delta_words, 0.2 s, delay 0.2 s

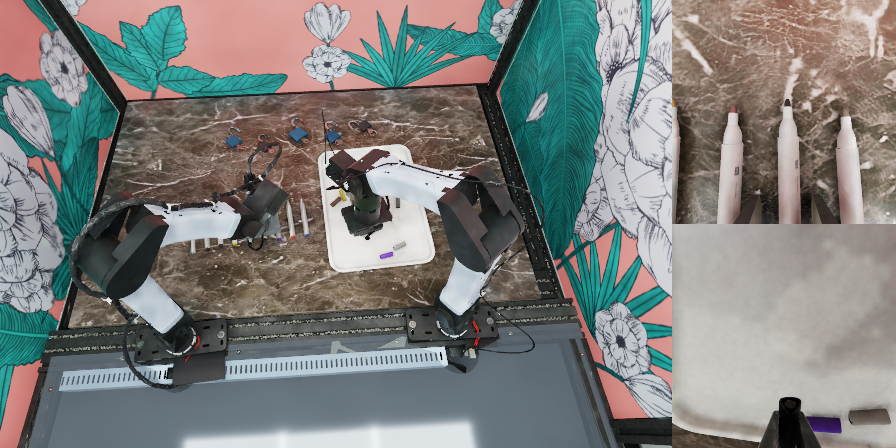R 58 834 416, 2 100 -3, 94 -1 33, 11. L -209 873 468, -10 86 50, 98 0 20, 30. Camera 888, -2 88 47, 100 2 0

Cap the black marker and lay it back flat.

R up 14 away 2 tipaway 1 tipleft 1 close 11 L down 4 near 2 tipnear 1 close 1
